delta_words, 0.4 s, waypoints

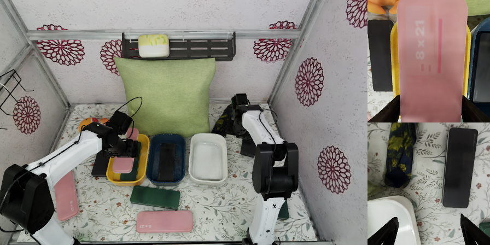R 233 761 558, 10 95 31, 97 -2 -25, 86. L -241 746 459, 0 95 32, 100 0 0, 76. Camera 878, 0 77 64, 100 0 0

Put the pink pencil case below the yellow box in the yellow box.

R right 76 down 32 away 26 tipaway 1 cw 3 tipleft 1 open 1 L right 0 close 41
